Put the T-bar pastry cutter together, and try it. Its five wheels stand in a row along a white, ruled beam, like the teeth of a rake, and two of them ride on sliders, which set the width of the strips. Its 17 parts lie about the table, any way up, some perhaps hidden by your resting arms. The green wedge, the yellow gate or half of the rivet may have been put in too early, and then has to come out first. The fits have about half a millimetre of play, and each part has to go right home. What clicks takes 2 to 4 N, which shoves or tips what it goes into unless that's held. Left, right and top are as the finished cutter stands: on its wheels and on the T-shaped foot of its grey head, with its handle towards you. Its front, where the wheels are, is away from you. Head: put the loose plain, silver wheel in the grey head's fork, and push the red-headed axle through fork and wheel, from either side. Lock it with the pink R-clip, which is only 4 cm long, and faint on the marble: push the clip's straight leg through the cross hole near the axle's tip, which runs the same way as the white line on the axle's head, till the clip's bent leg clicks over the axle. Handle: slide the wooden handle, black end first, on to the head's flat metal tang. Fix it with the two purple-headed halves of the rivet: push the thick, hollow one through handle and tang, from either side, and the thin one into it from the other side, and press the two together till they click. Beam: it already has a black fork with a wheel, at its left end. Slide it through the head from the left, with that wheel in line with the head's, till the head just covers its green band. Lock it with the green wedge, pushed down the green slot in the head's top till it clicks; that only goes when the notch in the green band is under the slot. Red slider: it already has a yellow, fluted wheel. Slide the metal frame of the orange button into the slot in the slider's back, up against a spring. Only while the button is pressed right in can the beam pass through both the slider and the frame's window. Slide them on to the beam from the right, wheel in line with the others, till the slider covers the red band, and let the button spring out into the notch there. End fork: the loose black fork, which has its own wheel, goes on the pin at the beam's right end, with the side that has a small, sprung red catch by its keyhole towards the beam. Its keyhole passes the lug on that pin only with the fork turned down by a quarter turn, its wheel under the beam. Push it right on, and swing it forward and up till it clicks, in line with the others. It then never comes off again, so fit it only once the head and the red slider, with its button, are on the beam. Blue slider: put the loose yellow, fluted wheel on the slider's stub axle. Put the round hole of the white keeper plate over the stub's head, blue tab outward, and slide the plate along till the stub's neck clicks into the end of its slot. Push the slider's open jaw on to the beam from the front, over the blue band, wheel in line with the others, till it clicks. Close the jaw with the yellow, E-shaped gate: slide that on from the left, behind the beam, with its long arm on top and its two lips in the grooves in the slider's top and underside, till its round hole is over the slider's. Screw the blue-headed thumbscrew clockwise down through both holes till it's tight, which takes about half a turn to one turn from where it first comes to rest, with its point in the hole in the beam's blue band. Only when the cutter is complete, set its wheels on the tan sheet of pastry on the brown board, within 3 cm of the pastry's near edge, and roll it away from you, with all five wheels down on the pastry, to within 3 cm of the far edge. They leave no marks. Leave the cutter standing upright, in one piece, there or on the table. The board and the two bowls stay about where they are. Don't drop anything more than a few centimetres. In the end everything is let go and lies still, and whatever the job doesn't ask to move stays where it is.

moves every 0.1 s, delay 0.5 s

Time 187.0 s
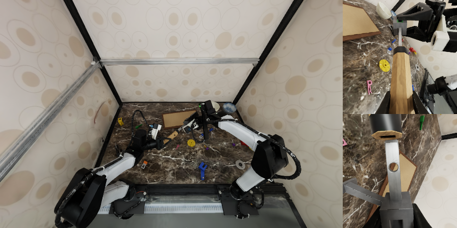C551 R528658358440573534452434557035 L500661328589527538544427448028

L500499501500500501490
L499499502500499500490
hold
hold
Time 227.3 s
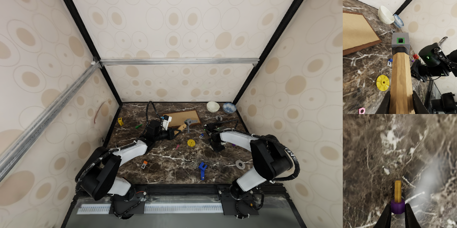C551 R582695329529595510537498407017 L514659341586532540549428451028

R500490500
R500490501
R499490501
R499490502
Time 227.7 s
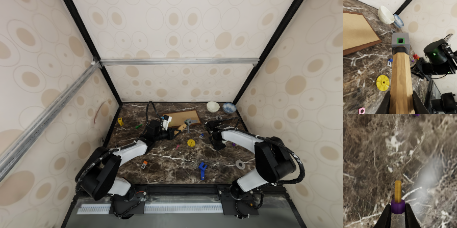C551 R582691329529595509537498407017 L514659341586532540549428451028

R499490502
R500490502
R499490502
R499490502
R499490502
R500490502 L501501501503500503490
R500490502 L503502502506499506490
R500491502 L505505503511498511490
R499493501 L507506505515498515490
R499493501 L507507507518497519490
R499494502 L506507509519496520490
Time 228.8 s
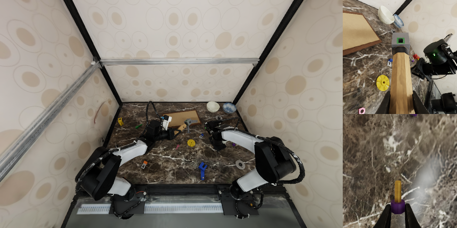C551 R583691329529595509537497407017 L514659341586532540549428451028

R500495502 L505510510519496522490
R500496502 L503512510519496522490
R500496501 L502512510519495523490
R500496501 L502510510520495523490
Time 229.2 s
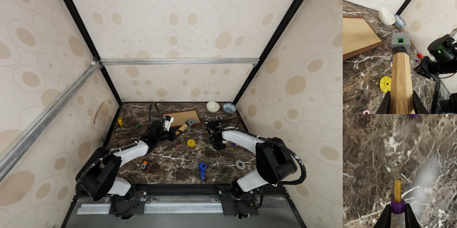C551 R583690329529595509537498407017 L517660342582535544556440444028

R500496501 L503509511520495522490
R500496501 L503507511520495522490
R500496501 L502507512521495522490
R500497501 L502505512521495522490
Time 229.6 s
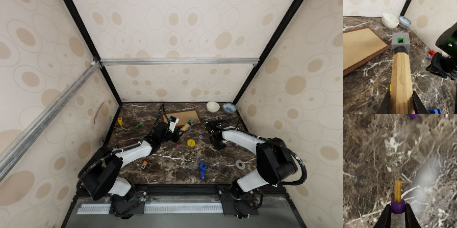C551 R582690329529595509537498407017 L520662343575541552566462435028

R500498501 L502503513522495521490
L503500514522494520490
L504497514523495519490
L504495514523495519490
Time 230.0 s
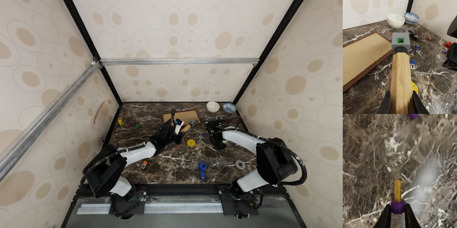C551 R582690329529595510537498407017 L522665344565545561572488432028

L504494514524495519490
L504494513524494519490
L504494513524494519490
L504494513523494519490
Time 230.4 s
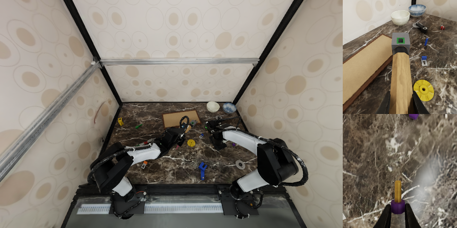C551 R582689329529595510537499407017 L524669345555546569572515433028

L504493513523494518490
L503492512523495518490
L504493511523495518490
L504493511523495518490
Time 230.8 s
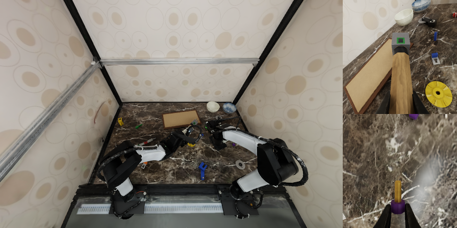C551 R582689329529595510537499407017 L527671347546541578567542439028

L505492510523495518490
L505491509523495517490
R507496491500501502490 L505491509523495517490
R515492482499501504490 L505491509523495517490
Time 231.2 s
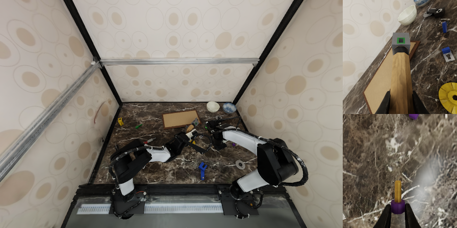C551 R582689329529595510537499407017 L529673350538534586556566449028

R517484472497503511490 L504491508523494517490
R515480465493504517490 L504491507522495517490
R502478470491504522490 L503490505520495514490
R491479475489503525490 L502490504517496512490
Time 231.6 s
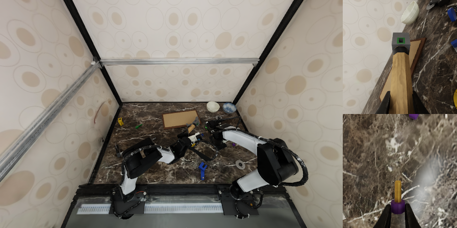C551 R582689329529595511537499407017 L532675352533523592541584464028

R478477486489503526490 L500489502512496507490
R472474494490503528490 L499490500508497503490
R466472501490504528490 L499492499504497500490
R464474504488504529490 L499495499502498499490
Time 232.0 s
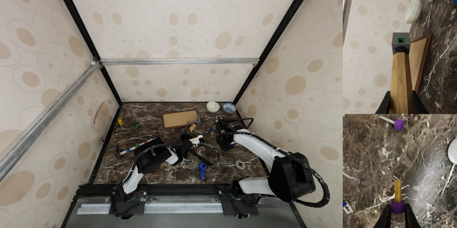C551 R589680323517598511529506405017 L534676354529510595525595482028

R461477508488504528490 L500498499
R460477510488505527490
R466483507490504522490
R466483510490505521490
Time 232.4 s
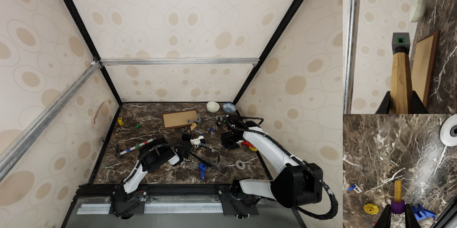C551 R584670322494600506523507403017 L534674355527503596519598492028

R465483513490505521490
R465483517491505521490
R463483520491504521490
R462484521490504521490
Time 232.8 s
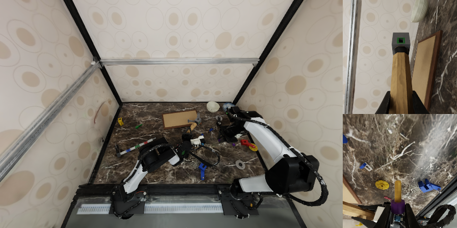C551 R575661328472596500518506402017 L534674355527503596518598492028

R459483523490503521490 L499502500
R468490514492502516490 L499502500
R467492515492502516490 L500502500
R466492518491503516490
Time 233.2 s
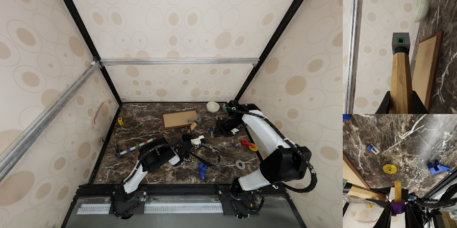C551 R567655334456590497513503401017 L534673355526502597519598493028

R461490528492503517490
R468495520493502514490
R468498520492502514490
R467500523492502514490
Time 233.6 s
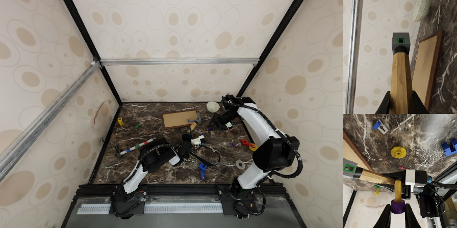C551 R559651341444583495510501401017 L534673355525502597520598493028

R464501529493501514490
R469503523493501513490
R474508517494501511490
R479511514495501509490
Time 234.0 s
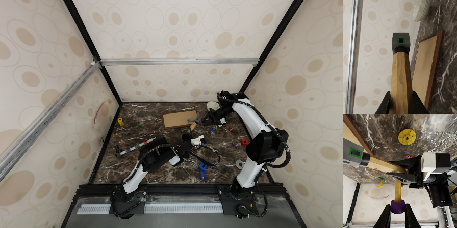C551 R551648348436577494508498400017 L534673355525502597519598493028

R480514515497500508490
R481514515498500507490
R483513514498500507490
R485511512498500507490
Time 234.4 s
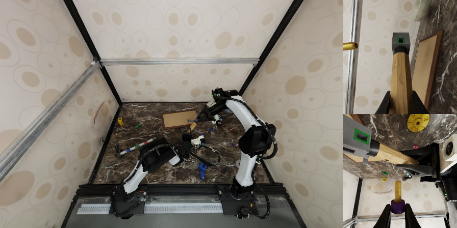C551 R544648356430571492506495400017 L534673355525502597519598493028

R487508509498499506490
R489510506498499506490
R490511504498499505490
R491513503498499505490
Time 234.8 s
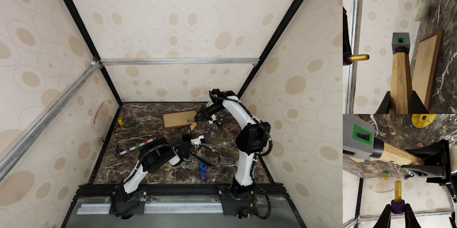C551 R541651359428569492506494400017 L534673355525502597519598493028

R492515501497499505490
R492513500497499505490
R492510501497499505490
R492507501498499505490
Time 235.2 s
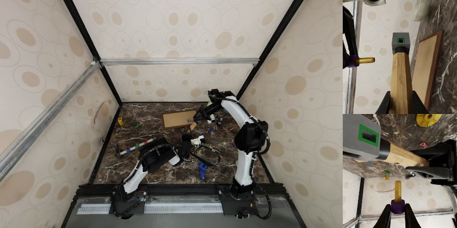C551 R540652361428569493505495400017 L534673355525502597519598493028

R492507501498499505490
R492507501497499505490
R492507500497499505490
R492506500497499505490
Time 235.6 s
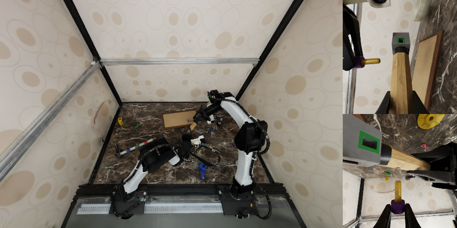C551 R540654361428569492505494400017 L534673355525502597519598493028

R492507500497499505490
R492507500497499505490
R492506500497499505490
R492507500497499505490
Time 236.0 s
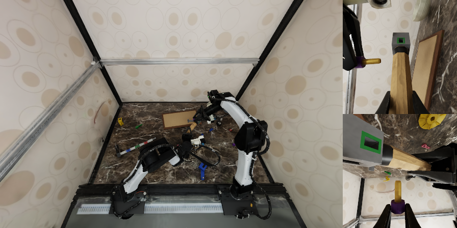C551 R540654361428569493505495400017 L534673355525502597520598493028

R492507500497499505490
R492507500497499505490
R492509499497500506490
R491512499497500506490
R492512499498501506490
R493505501500501505490
R494500501500500505490
R494495501501500504490
R494495500501500504490
R495495500501500504490
R495495500501499504490
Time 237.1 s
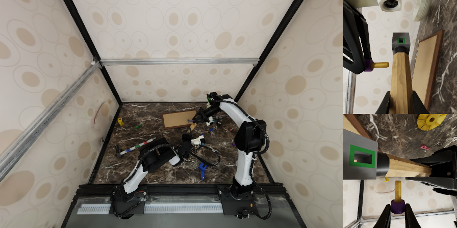C551 R539659360426567491504491400017 L534673355525502597519598493028

R495495499501499504490
R495495498500499503490
R495495498500499503490
R495495498500499503490
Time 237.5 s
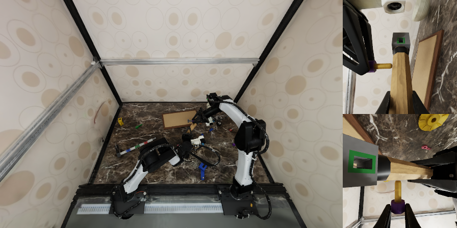C551 R539659361426566492504492400017 L534673355525502597519598493028

R495495499500499503490
R495495498500499503490
R496495499500499503490
R496496499501499503490
R496496499
R496496499
R497496499
R497496499
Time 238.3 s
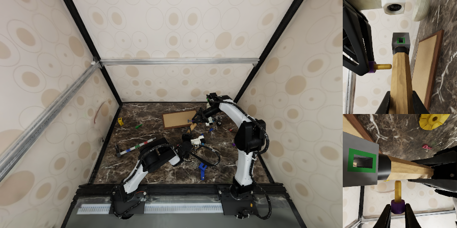C551 R539659361425566492504492400018 L534673355525502597519598493028

R497497499
R497497499
R497497499
R498497499
R498497499
R498497499
R498497499
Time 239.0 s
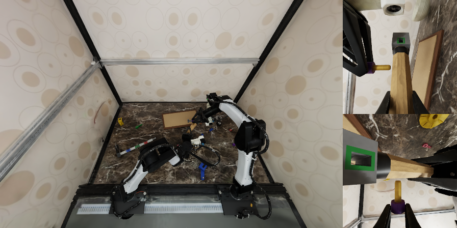C551 R538659361424565491504492400018 L534673355525502597519598493028

R498497499
R498498499
R499498499
R499498499
R500498500
hold
R500498500
R500498500
hold
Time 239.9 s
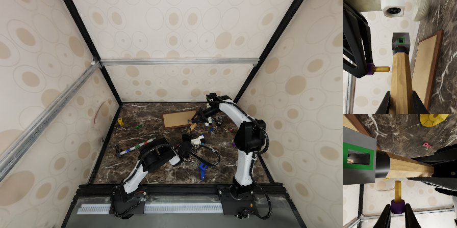C551 R538658361424564491505492400018 L534673355525502597519598493028

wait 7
R501502500
R501504500
R502507500
R502508499499500501490
R502507500
R502504501
R502503501
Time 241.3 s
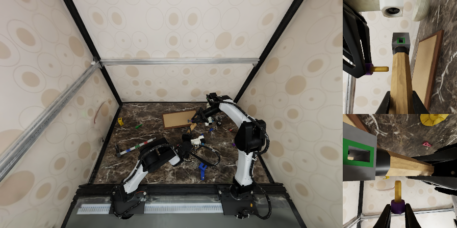C551 R538658361424564492505493400018 L534673355525502597519598493028

R502503501
R502503501
R502502501
R502502501
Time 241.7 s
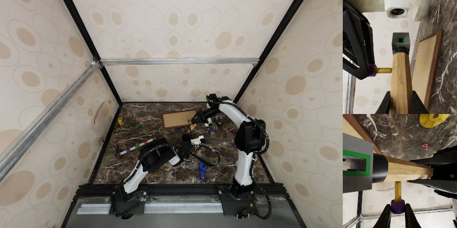C551 R538660360423563491506493400018 L534673355525502597519598493028

R503502501
R503502501
R503502501
R502502501
R502502501
R502502500
R503502501
R504501501499500499490
R504501501
R504501501
R504502502
R504502502
R504502502
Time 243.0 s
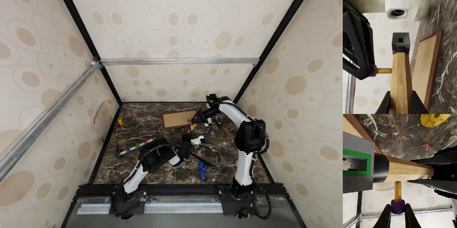C551 R537660360423563491506493400018 L534673355525502597519598493028

R504502502
R504502502
R504502502
R504502502
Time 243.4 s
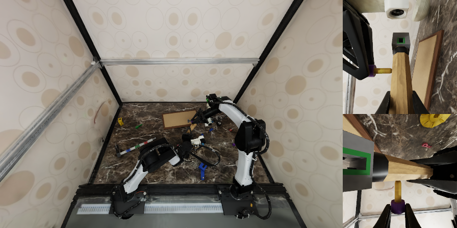C551 R538659360423563490507494400018 L534673355525502597519598493028

R503502502
R503503502
R502505501
R501505501
R501505501
R500506501
R500506501
R500506501
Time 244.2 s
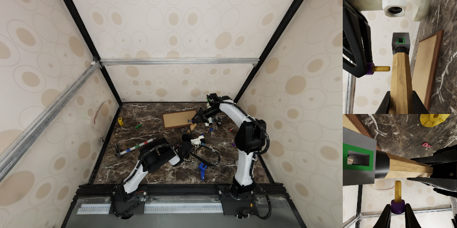C551 R538659360423563491506494400018 L534673355525502597519598493028

R500506501
R500506501
R500506501
R500506501
R500506501
R500506501
R500504501
R500503501
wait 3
R501502501
R501504501
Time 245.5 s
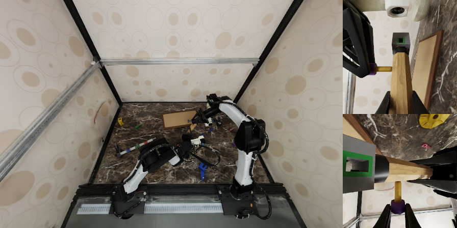C551 R538660360423563490506492401018 L534673355525502597519598493028

R501504500
R501504500
R501503499
R501503499
R501503499
R501503499
R501503499
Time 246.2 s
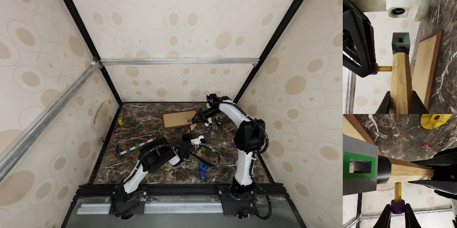C551 R538660361423564491506493400018 L534673355525502597519598493028

R501503499
R501503499
R501502499
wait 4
R501502500
R501504500
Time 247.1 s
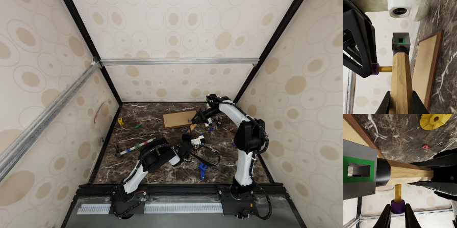C551 R538661361424564490506493400018 L534673355525502597519598493028

R501506500
R501506500499500501490
R501506500
R501506500
R501504500
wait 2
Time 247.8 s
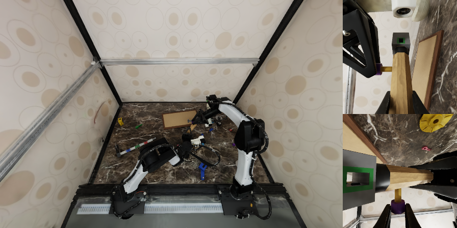C551 R539662360424564490506492401018 L534673355526502597519598493028

hold
hold
R500500500
R501502500
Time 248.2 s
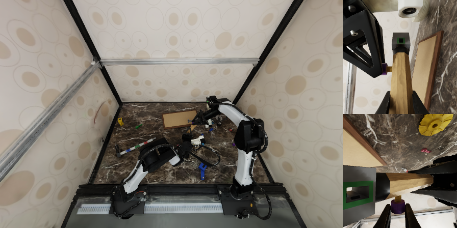C551 R539664360424564490506491401018 L534673355526502597519598493028

R501502500
hold
hold
hold
hold
